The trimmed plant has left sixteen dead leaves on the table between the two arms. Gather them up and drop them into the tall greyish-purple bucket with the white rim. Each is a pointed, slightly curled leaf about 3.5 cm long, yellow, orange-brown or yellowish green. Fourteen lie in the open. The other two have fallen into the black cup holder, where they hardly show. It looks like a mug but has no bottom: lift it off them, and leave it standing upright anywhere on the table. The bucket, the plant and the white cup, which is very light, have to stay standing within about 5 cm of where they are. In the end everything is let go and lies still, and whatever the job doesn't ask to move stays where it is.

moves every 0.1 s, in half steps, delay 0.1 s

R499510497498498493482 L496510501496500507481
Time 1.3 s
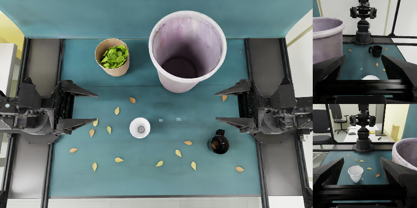C577 R540640278400498498498500600063 L456641277600501500500496400064

R496520494498498487482 L492518499489500513481
R493534489495496475489 L485536499482498524490
R491542482493496470500 L479546500477498532500
R488542477492494466500 L473548500474496536500
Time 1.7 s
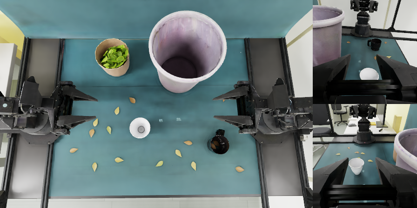C577 R540647278401512498498503600046 L454647277599515500502488401046

R487540475490494465500 L468548500474494536500
R487538475492494466500 L468540500474492536500
R487538475492494466500 L468536502476490534500
R487538475492494466500 L468534502478490535500
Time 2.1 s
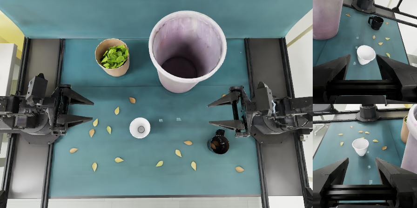C577 R539657274406535494496508600046 L448657277593538500512472405046

R488538473493496464500 L468532500478488535500
R485538474495496465500 L468534500478486535500
R485540474497496465500 L468536500481486534500
R485538474497498465500 L471536499481488534500
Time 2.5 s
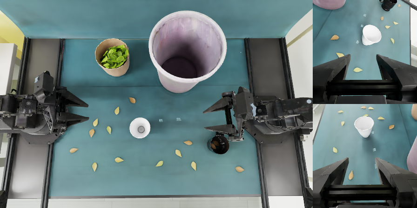C577 R537667271418556491497512599046 L441666278582558502528463412046

R486538472497498465500 L473538498481486534500
R485540474497498465500 L477542499480482536500
R485540474498498466500 L479542500482482536500
R485538474498500466500 L483544501484482535500
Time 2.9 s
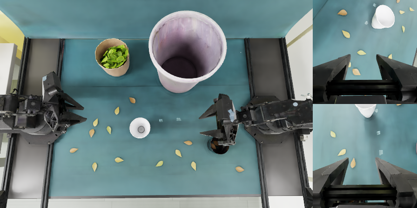C577 R536677268433574490501514599046 L436675278567574501545460420046

R486538472498500466500 L485544499484480535500
R485538474500500466500 L487548500486478537500
R485540474501502465500 L489548501488478536500
R485540474503502465500 L491550501490478537500
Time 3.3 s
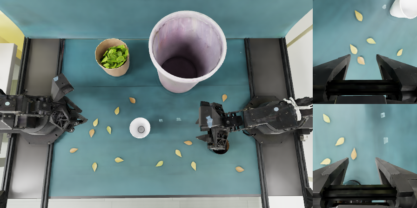C577 R535687264453588491505513599046 L432685278548588501565465432046

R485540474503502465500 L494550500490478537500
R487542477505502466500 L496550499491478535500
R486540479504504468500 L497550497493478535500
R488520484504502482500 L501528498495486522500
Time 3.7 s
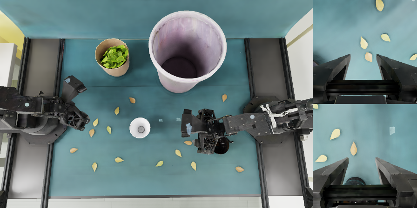C577 R534697261475597494510509599046 L430695278527596501581478445046

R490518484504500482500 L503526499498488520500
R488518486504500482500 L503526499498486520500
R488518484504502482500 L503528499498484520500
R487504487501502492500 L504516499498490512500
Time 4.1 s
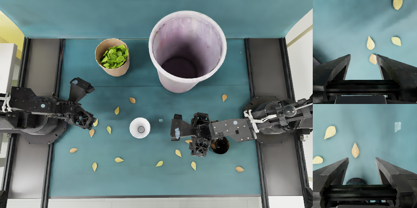C577 R534702260488599497513504599046 L429701278513599500588488454046

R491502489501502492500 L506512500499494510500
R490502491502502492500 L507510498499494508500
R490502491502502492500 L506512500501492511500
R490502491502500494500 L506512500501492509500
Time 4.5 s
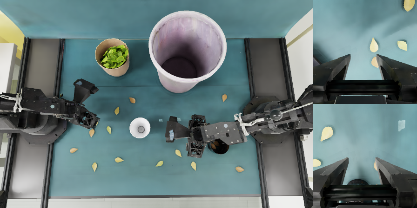C577 R534705259496600499515502599046 L429704278506600500591494458046

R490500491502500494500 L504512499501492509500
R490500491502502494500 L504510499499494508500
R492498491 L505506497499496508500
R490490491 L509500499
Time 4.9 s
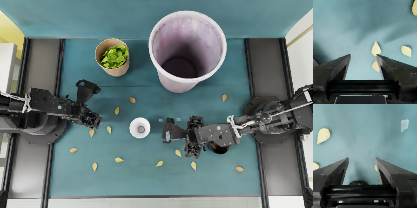C577 R534708259502600500516499599046 L429707278500600500592500462046

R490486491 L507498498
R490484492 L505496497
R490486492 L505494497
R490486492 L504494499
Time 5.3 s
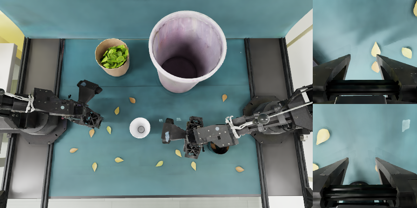C577 R534708259502600500516499599046 L429707278499600500593501463046

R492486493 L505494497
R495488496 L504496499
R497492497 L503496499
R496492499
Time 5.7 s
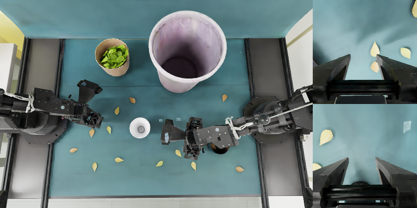C577 R533708258501600500515499599046 L430707278499600500593501463046

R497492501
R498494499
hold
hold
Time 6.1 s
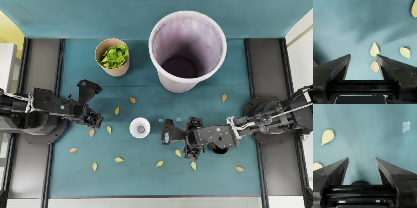C577 R533707258500600500515500599046 L430706278500600500593501463046

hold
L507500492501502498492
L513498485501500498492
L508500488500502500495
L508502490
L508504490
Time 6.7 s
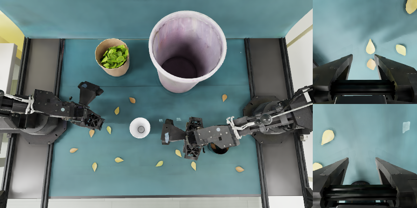C577 R533707258500600500515500599046 L431706276501600500593500462038

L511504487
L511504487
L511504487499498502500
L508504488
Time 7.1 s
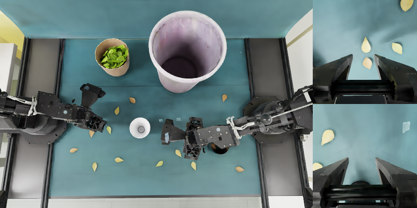C577 R533707258500600500515500599046 L434706274500600500593500463038

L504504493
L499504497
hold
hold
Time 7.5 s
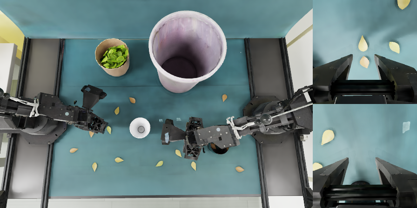C577 R533707258500600500515500599046 L434706273500600500593500463038

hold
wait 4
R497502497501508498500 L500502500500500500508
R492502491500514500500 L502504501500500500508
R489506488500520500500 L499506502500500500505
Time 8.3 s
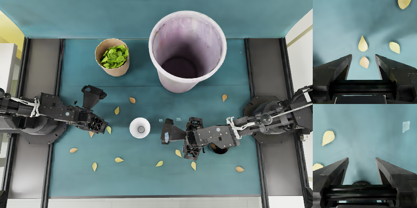C577 R532706257499600500520500598046 L434707273500600500593500463045

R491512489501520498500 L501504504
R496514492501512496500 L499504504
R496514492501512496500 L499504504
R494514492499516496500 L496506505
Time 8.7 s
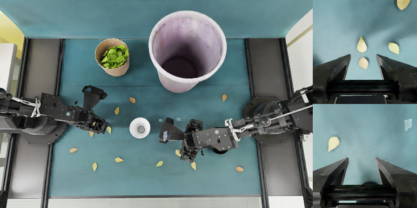C577 R530706255499600500530500595046 L435707273500600500593500463045

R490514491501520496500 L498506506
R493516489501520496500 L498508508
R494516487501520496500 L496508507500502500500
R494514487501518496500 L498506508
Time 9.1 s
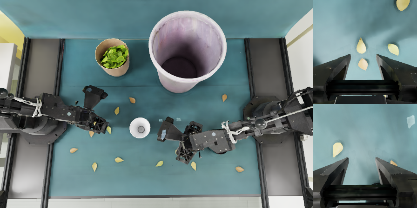C577 R529707254499600500541501591046 L435707273501600500593499463045

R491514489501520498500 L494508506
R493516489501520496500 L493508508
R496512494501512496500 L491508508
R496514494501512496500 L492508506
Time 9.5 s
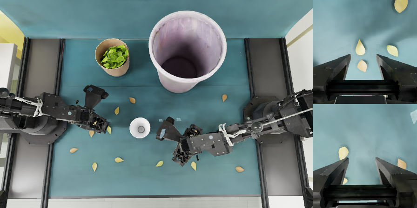C577 R527708251499600500552501585046 L436708274502600500593499462045

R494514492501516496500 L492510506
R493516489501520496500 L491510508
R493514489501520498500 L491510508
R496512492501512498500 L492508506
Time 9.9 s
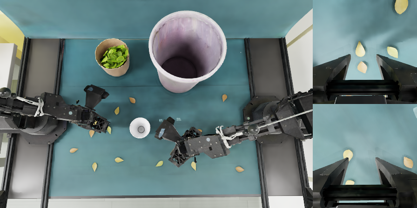C577 R525709250499600500562501579046 L436709274502600500593499462045

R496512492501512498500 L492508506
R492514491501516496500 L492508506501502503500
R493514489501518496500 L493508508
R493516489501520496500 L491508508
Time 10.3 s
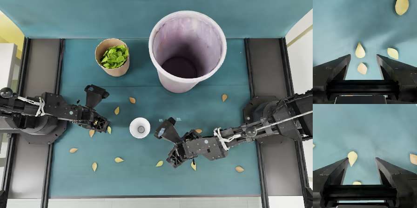C577 R523709248499600500569501573046 L436709275501600500592499462045

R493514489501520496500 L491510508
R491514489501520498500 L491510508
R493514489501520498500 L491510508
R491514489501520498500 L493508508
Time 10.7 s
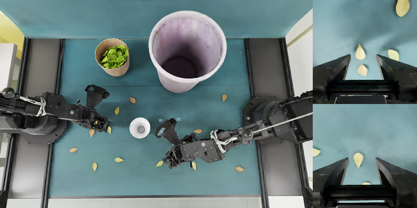C577 R522710246499600500578501563046 L436710275502600500592499462045

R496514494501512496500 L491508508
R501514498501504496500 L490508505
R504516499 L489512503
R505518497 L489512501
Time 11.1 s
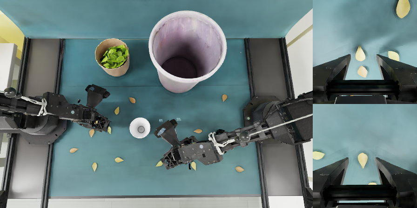C577 R521711245499600500581501559046 L436711275502600500592499462045

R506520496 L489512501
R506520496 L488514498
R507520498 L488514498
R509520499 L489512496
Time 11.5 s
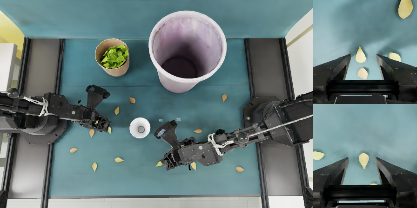C577 R521712244499600500581501559046 L436713275502600500593499462045

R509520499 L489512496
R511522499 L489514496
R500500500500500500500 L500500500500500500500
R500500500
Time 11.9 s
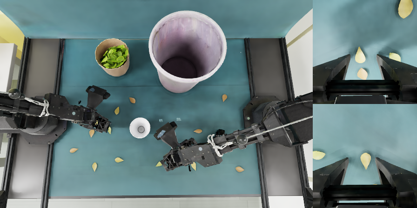C577 R520713243498600499581502559046 L436713275502600501592499462046

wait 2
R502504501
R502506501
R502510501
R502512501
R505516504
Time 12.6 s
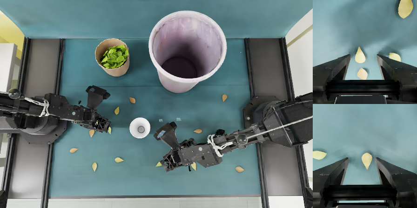C577 R520713243497600499581503559046 L436713275502600501592499462046

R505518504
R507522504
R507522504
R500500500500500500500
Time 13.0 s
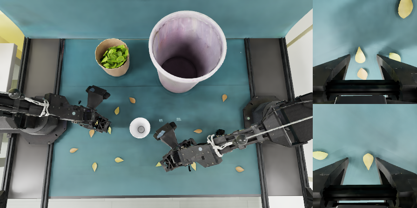C577 R519713242497600499581504559046 L436713275502600501592499462046

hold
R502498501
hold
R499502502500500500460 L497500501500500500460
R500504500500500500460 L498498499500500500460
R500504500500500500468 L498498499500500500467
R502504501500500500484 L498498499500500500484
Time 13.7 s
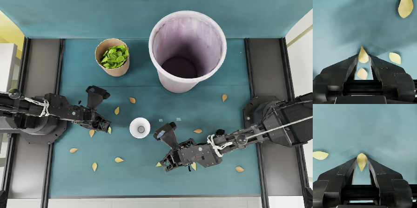C577 R519713242496600499581504559016 L436713275502600500593499462015

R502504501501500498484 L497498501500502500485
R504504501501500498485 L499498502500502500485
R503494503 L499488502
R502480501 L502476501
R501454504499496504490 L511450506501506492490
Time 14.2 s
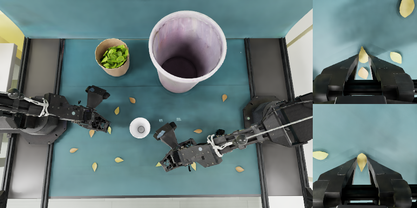C577 R520713243497600499581503559016 L435712275501600500593500462015

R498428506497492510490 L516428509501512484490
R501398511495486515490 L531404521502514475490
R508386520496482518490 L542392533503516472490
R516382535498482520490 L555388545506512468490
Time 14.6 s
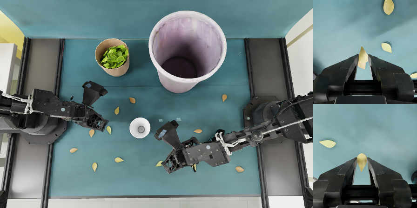C577 R520698243490599496575511565016 L439697277512599500588489454015

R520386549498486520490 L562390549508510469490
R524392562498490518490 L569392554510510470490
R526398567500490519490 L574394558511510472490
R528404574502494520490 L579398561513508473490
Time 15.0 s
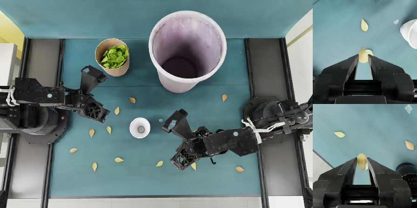C577 R523677251477597493567521571016 L450680286529596504582478447015

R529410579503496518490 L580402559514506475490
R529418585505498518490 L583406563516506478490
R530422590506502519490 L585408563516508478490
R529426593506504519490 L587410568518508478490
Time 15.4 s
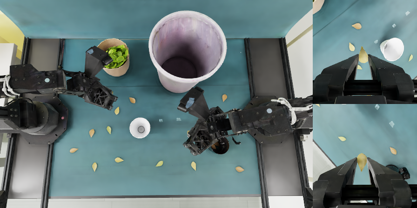C577 R527660264464593494562529573016 L463664295541591510576472441015

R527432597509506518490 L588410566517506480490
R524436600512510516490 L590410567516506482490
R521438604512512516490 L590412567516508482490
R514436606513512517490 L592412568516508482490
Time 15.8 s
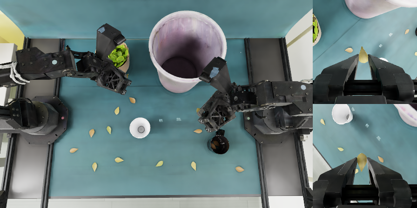C577 R532647280453588501561532573016 L478650306550585515570470435015

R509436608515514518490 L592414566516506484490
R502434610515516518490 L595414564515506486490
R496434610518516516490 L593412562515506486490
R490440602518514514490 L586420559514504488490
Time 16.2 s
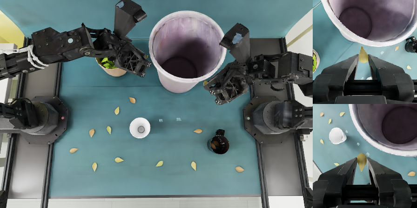C577 R534635298444582513564532570016 L494638316557580519565471430015

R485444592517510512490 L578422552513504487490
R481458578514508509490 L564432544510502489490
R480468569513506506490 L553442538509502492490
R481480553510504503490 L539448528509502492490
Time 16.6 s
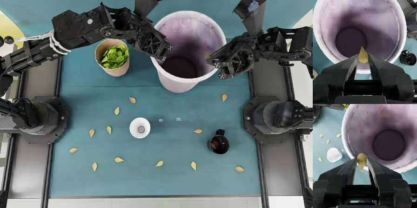C577 R533626311440576524565530570016 L507630323560577522563472427015

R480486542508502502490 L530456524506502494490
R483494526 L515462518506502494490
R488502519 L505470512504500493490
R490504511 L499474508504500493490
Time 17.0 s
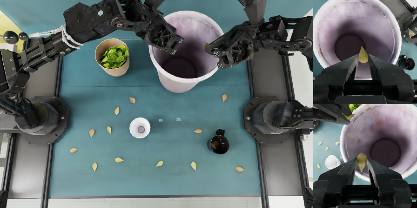C577 R532623315438574527565529570016 L511627325560577522562473426015

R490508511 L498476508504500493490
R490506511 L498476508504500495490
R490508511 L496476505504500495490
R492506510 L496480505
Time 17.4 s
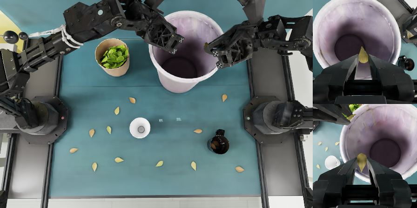C577 R531623316439574527565528570016 L511626325561576523562473426015

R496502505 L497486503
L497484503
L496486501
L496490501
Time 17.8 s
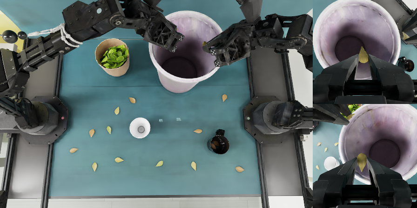C577 R531624317439575527565528570016 L511625326562575523562473426015

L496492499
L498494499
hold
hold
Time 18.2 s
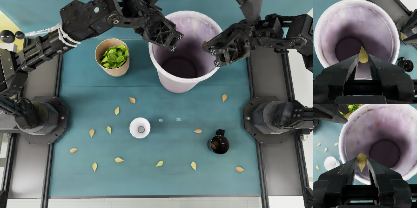C577 R531624317439574527565528570016 L511624326562575524561473426015

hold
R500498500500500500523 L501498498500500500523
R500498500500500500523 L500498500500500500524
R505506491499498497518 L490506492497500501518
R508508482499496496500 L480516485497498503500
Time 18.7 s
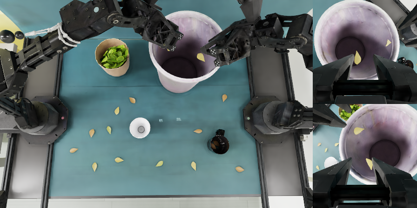C577 R531624317439574527565528570037 L510624326562575524561473426037

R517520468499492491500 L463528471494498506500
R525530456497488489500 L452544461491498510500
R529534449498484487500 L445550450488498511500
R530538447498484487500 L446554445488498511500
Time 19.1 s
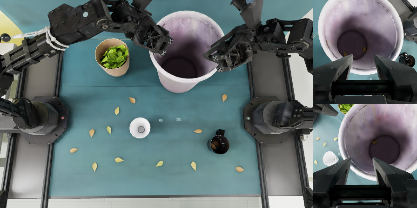C577 R533627312441578523563525574037 L502627322559577523564472428037

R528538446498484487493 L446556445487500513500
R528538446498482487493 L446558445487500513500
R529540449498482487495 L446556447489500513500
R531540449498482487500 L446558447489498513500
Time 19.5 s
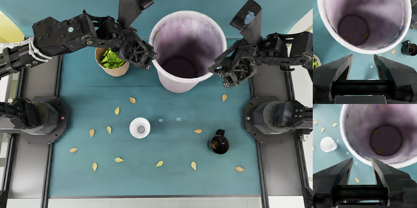C577 R537632304445582518557522579031 L492634314555581518566472430037

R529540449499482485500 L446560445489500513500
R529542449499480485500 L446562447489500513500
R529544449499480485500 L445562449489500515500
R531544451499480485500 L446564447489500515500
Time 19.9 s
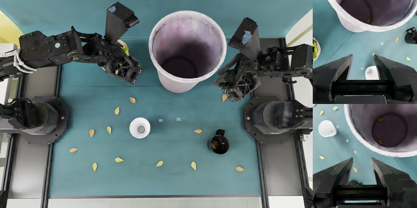C577 R542637296449585511550519584031 L482640306551585515567472432037

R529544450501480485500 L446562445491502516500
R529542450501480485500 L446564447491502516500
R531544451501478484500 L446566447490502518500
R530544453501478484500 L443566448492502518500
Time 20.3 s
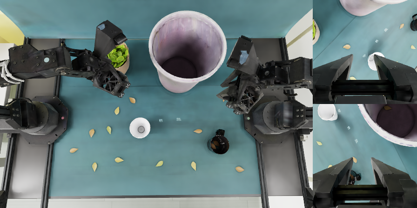C577 R545643288454589506541515590031 L472647297546588511568472432037

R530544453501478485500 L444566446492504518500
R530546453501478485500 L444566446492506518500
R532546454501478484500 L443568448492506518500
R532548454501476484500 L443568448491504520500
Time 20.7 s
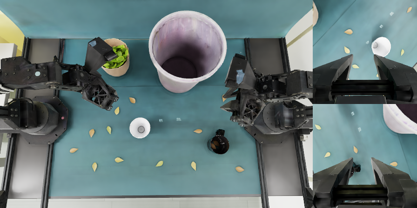C577 R549649281460592501531512594031 L463654289541591506568474431037

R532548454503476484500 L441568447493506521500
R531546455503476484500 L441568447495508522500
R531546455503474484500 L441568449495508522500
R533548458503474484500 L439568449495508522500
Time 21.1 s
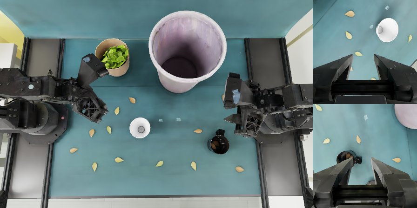C577 R553655274467594497517509598031 L453661281535594502567477429037

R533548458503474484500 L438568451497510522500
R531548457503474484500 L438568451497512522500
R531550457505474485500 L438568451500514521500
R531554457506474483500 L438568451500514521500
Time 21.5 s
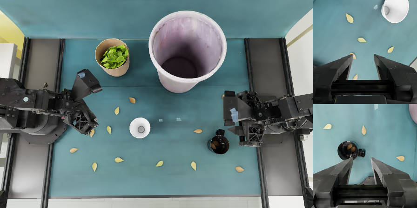C577 R557661267474596494503507600031 L444669273528596498563480425037

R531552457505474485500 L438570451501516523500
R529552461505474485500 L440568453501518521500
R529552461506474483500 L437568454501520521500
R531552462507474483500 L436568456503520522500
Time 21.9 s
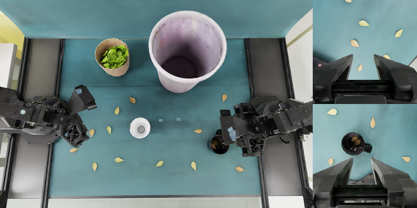C577 R561668260481598493488504599031 L435677265522598495556484419037

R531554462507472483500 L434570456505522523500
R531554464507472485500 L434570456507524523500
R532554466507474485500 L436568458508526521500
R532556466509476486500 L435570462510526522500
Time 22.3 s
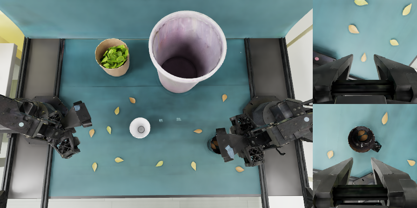C577 R564675253489599494473502596031 L426685256514599494544488411037

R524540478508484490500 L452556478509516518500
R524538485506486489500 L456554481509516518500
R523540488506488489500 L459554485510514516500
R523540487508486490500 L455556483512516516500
